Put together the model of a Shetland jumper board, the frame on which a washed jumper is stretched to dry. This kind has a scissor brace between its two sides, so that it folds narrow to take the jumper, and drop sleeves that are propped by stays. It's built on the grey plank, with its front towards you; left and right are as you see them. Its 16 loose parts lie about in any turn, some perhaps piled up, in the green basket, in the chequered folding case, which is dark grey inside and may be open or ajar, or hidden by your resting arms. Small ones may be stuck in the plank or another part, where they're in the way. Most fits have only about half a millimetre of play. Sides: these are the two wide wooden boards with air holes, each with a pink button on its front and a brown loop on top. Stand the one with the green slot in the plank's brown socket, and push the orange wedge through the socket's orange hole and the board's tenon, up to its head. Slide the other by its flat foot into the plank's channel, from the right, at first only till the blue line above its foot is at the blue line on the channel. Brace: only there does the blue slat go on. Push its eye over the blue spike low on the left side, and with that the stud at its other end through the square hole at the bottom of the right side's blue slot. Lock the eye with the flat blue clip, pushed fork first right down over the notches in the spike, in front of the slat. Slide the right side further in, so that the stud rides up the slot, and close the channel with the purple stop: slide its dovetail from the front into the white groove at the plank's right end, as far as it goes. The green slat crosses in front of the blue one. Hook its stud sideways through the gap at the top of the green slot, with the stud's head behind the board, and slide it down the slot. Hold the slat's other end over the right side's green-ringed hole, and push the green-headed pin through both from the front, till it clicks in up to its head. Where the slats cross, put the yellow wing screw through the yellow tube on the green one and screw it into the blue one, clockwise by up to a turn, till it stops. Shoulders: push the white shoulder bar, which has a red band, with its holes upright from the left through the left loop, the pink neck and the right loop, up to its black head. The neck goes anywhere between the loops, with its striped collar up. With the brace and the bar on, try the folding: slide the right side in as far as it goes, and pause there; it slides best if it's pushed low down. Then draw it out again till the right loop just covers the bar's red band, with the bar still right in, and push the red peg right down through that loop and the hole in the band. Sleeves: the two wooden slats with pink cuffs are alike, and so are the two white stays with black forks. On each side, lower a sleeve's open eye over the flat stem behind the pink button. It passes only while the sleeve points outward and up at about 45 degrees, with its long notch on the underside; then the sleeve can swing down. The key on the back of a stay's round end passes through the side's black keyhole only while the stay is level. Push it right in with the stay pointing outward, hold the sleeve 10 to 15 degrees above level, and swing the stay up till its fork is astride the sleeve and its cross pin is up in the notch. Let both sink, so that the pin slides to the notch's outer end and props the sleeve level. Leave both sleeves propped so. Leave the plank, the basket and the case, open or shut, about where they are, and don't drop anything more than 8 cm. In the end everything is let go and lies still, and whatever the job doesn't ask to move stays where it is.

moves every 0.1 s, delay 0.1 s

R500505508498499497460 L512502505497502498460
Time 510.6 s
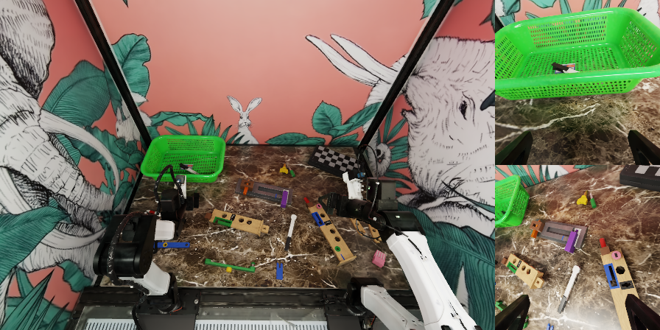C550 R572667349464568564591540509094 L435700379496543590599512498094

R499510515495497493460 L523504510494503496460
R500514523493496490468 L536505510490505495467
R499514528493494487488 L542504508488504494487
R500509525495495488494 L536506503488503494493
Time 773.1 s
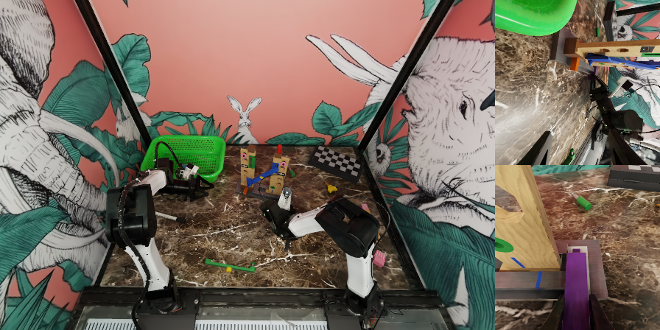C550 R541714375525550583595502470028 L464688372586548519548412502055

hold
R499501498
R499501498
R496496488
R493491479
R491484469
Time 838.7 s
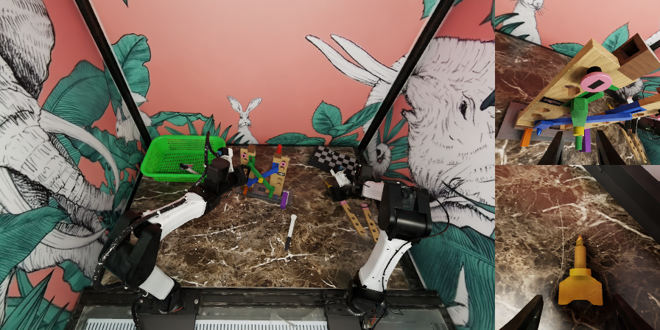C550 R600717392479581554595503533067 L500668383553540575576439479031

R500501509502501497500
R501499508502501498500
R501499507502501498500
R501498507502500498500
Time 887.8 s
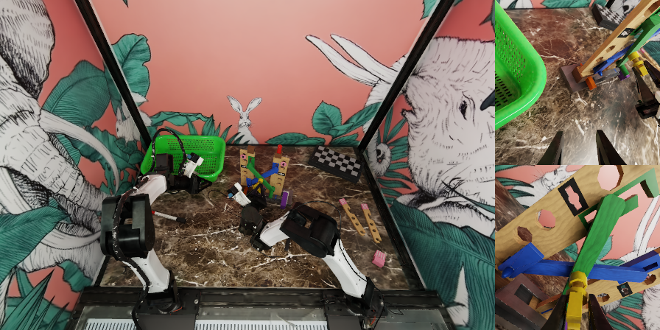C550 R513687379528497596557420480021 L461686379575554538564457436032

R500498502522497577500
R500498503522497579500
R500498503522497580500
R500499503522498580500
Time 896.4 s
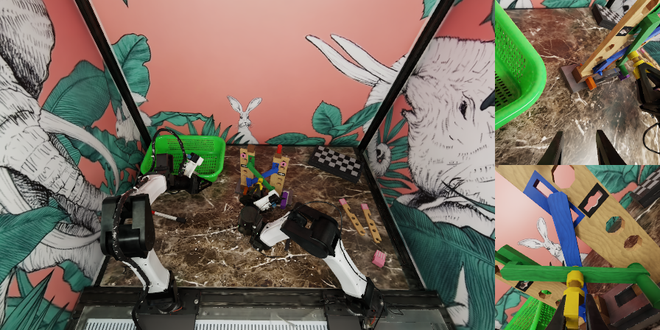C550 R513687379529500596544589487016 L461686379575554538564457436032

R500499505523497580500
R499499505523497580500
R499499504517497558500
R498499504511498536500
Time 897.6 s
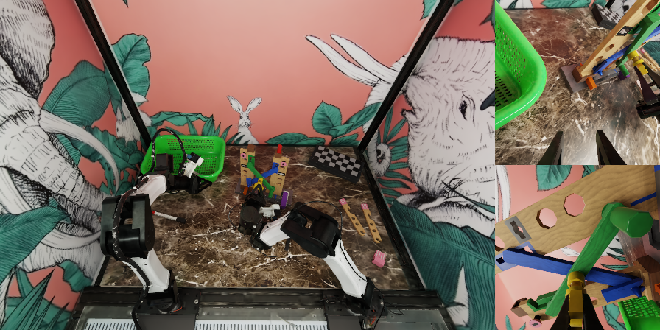C550 R512686380528500596459590512010 L461686379575554538564457436032

R498500502
hold
hold
hold
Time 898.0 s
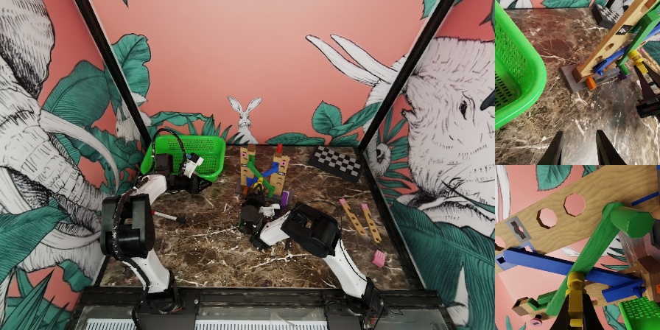C550 R512686380528500596459590512010 L461686379575554538564457436032

hold
hold
hold
hold
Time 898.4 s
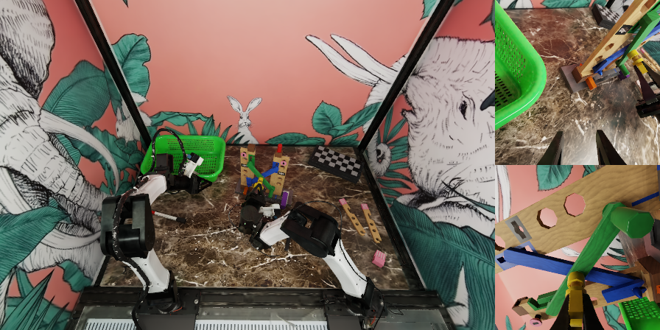C550 R512686380528500596459590512010 L461686379575554538564457436032

R499500500
R500500500500500500500
R500500500500500500540
R500500500500500500540
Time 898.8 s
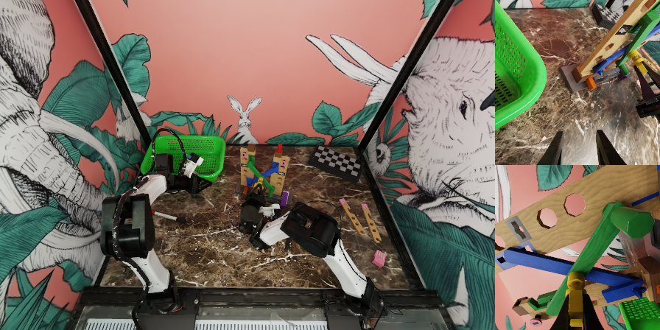C550 R512686380527499596459590512018 L461686379575554538564457436032

R503501499499501500526
R507504498499503499500
R508504497499504499500
R508504497499504500500
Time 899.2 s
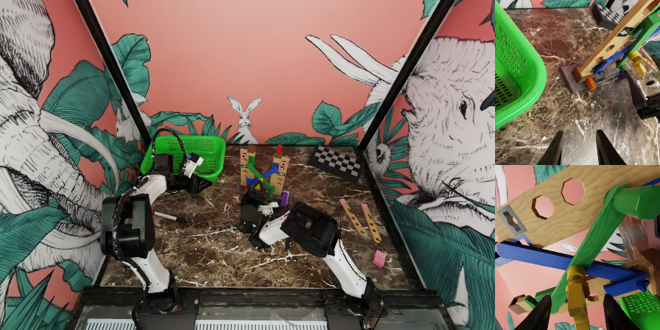C550 R510685381524499597458590512051 L461686379575554538564457436032

R508504497499504500500
R506504498499503499500
R504503498493502478500
R502501499487502457500
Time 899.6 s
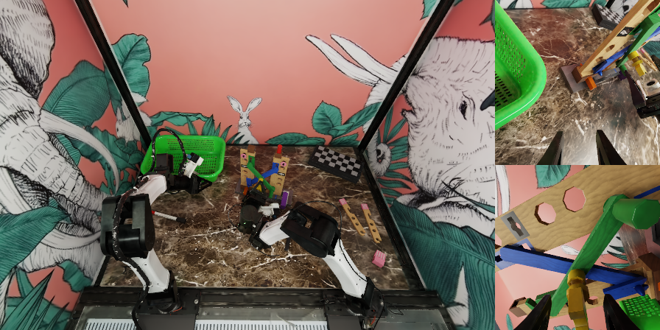C550 R512686380527499596460591512051 L461686379575554538564457436032

R500501499482502438500
R499499499480502429500
R499498499479501424500
R498498499478501422500
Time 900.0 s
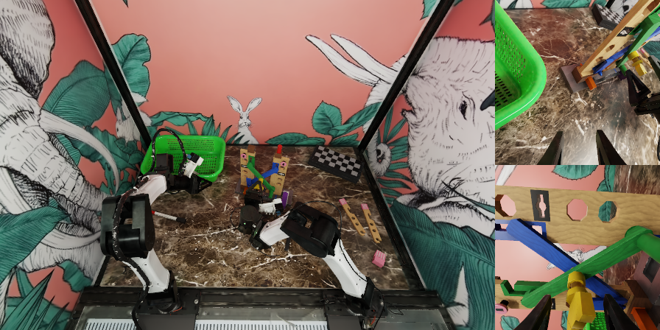C550 R512687380528500596512599497051 L461686379575554538564457436032

R498499499478501421500
R498498498478501421500
R498498498478501421500
R498498498478501421500
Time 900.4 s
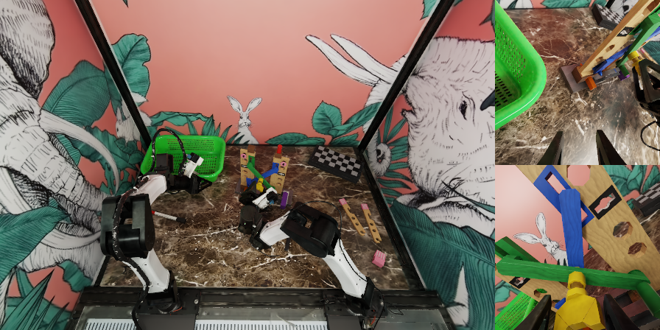C550 R513687380529499596581554476051 L461686379575554538564457436032

R498497499478501421500
R498497499478501421500
R498497498478501421500
R498497498478501421500
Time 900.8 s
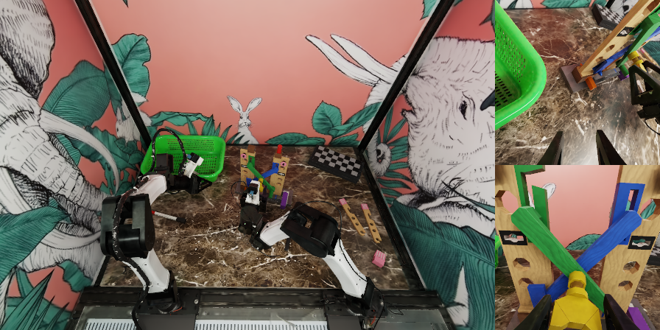C550 R513687380529498596595488471051 L461686379575554538564457436032

R497497498479501421500
R497496498479501422500
R497496498485500444500
R497496498491500467500
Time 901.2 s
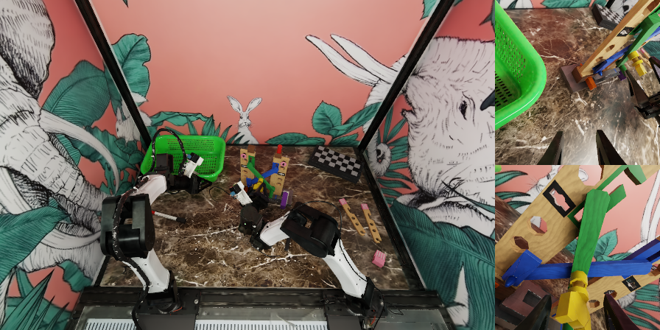C550 R513687380528497596558421481051 L461686379575554538564457436032

R497496498496499484494
R497496498499499493494
R497495498500499497488
R497495498501499500488
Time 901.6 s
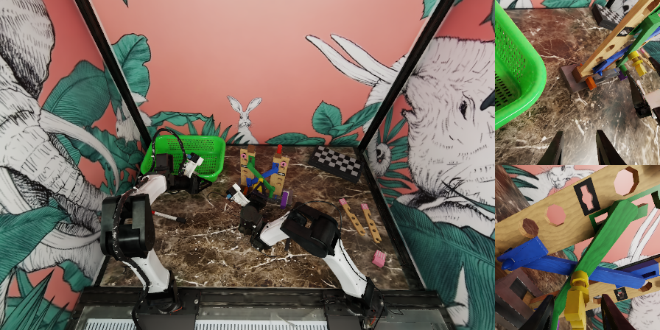C550 R513687380528497596539409486044 L461686379575554538564456436032

R497495498501499502488
R497495498502499503488
R497496498501499503488
R498496499501499503488
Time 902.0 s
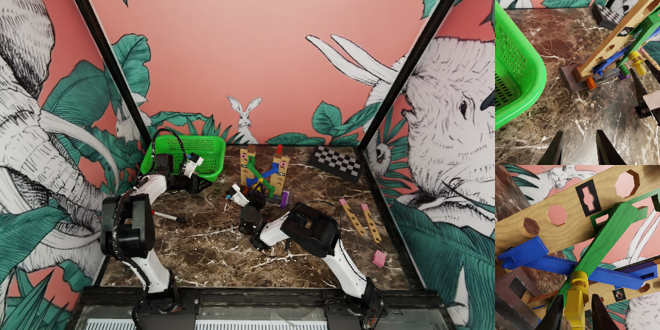C550 R513687379528497596538409486025 L461686379575554538564456436032

R499497500501499502488
R500497500501500502490
R500497500501500501492
R500498500500500501494
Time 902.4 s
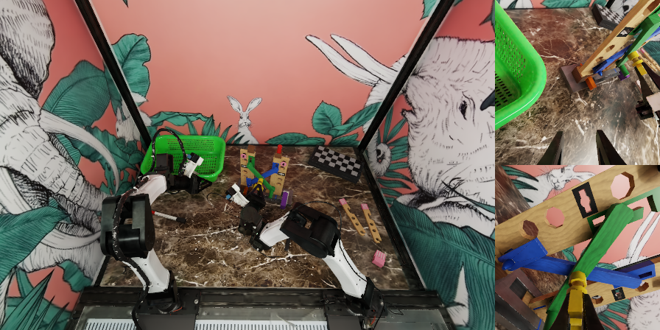C550 R513686379527497596540409485010 L461686379575554538564456436032

R500499501500500500494
R499499501500500500495
R499499501499500499504
R500499501505499521500
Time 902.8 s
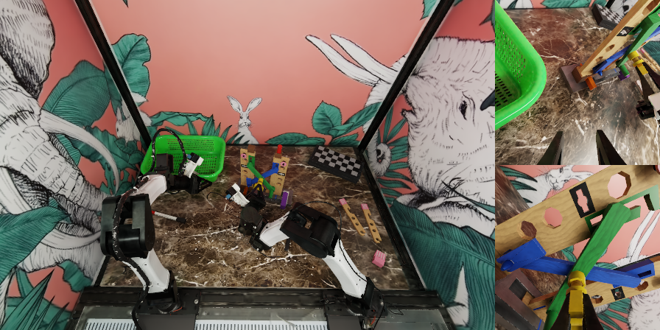C550 R513686379528496596541410485010 L461686379575554538564456436032

R500499502511498543500
R500499502517498561500
R500500502519498570500
R500500503521498574500
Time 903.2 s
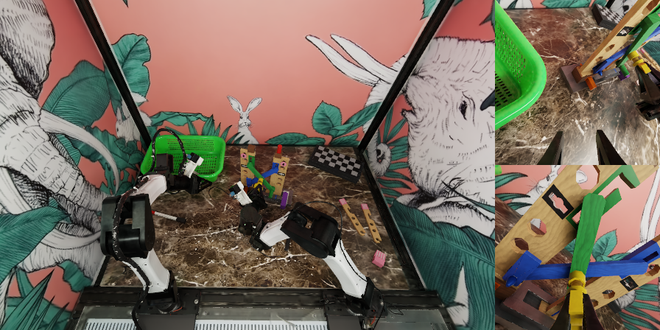C550 R513686379528497596570433477010 L461686379575554538564456436032

R500500503521498577500
R500500503522498578500
R500500503522498579500
R500500504522498579500
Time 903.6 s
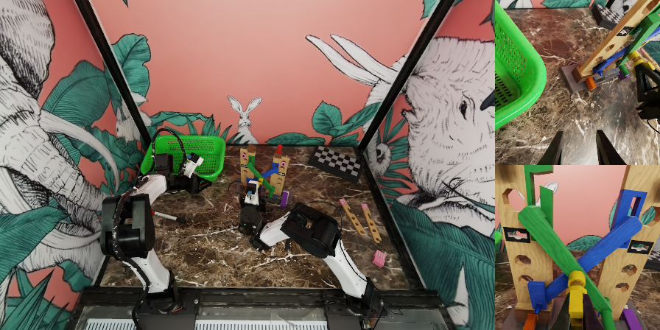C550 R513687379529498596596501471010 L461686379575554538564456436032

R500500504522498579500
R500500504522498579500
R500500504522498579500
R500500505522497579500
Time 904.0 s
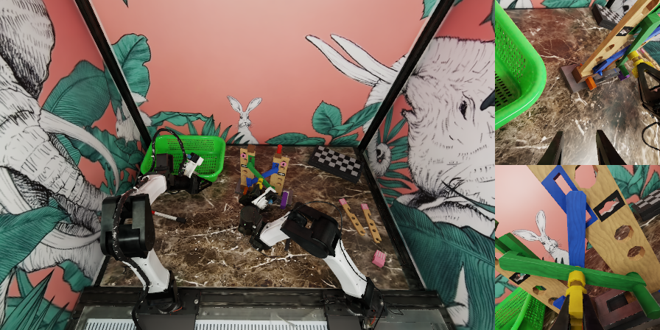C550 R512687379529499596566572481010 L461686379575554538564456436032

R500500505522497579500
R500500505522497579500
R499500504522497578500
R499500504516498557500
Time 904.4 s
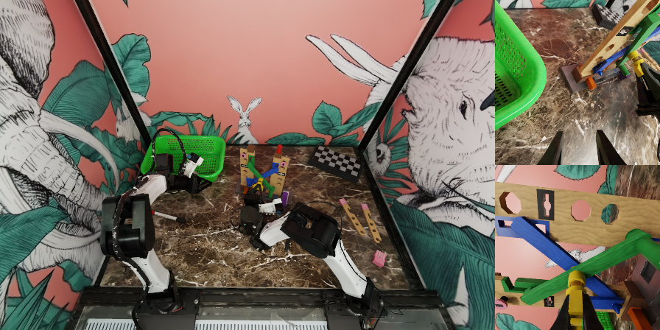C550 R512686379528500596488599504010 L461686379575554538564456436032

R499500504510498535500
R499500504505499517500
R500500504502499508500
R499500504501499503500
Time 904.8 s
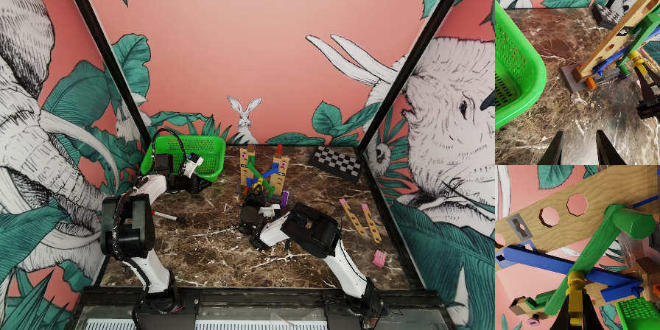C550 R512686379528500596461591511010 L461686379575554538564456436032

R500500504
R499500504
R499500503
R498500503
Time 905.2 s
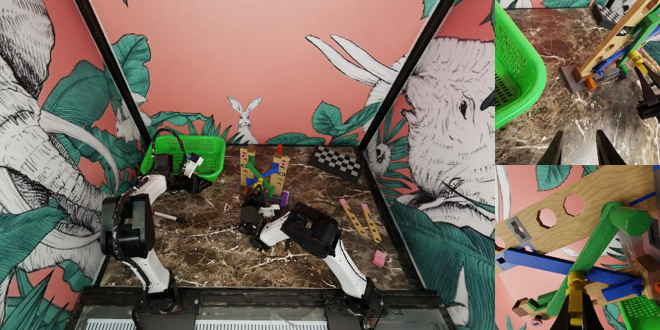C550 R512686379528500596458590512010 L461686379575554538564456436032

R498500502
R498500502
R498500502
R498500502
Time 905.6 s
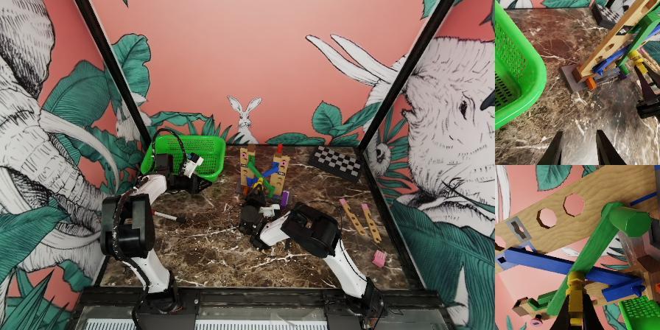C550 R512686380528500596459590512010 L461686379575554538564456436032

R498500502
R498500502
R498500501
R498500501
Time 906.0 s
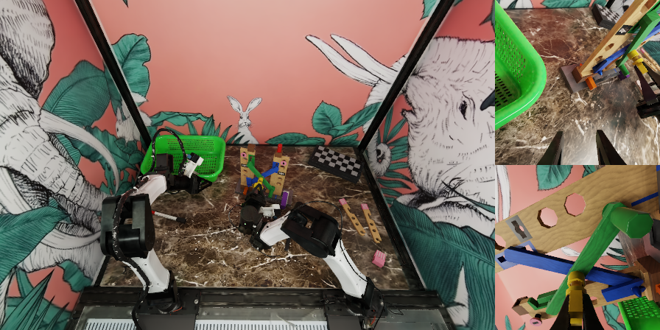C550 R512686380528500596459591512010 L461686379575554538564456436032

R498500501
R498500501
R499500501
R500500500500500500500
R500500500500500500540
R500500501500500500540
R503501499499502500526
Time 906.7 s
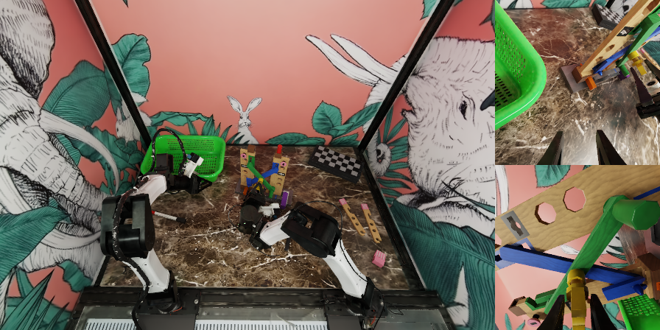C550 R510685381524499597459590511049 L461686379575554538564456436032

R507504495499504500500
R508504494499504500500
R508503495499504501500
R508503496499504501500
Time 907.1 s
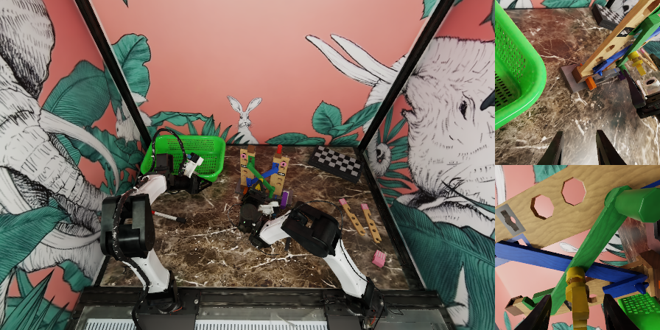C550 R510685381524500597460591510051 L461686379575554538564456436032

R506502496500503501500
R504500497494502479500
R502498498489502457500
R500497499484501439500
